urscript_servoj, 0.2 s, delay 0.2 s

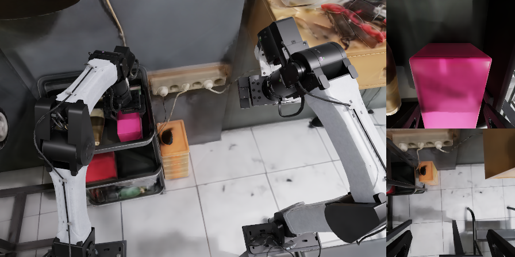R joints 17 78 97 -83 8 13, 279 -210 310, 46 1 -89, 3 -100 1, 95. L joints -16 125 107 -71 1 -19, 411 148 82, 1 -3 -100, 4 -100 3, 79. Camera -121 18 848, 52 -8 -85, -12 -99 2
servoj([0.2886, 1.3630, 1.6996, -1.4495, 0.1315, 0.2266]) # right
rq_move(0) # right
servoj([-0.2811, 2.1821, 1.8637, -1.2329, 0.0207, -0.3269]) # left
rq_move(42) # left

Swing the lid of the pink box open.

servoj([-0.2811, 2.1909, 1.8737, -1.2432, 0.0153, -0.3270]) # left
rq_move(66) # left
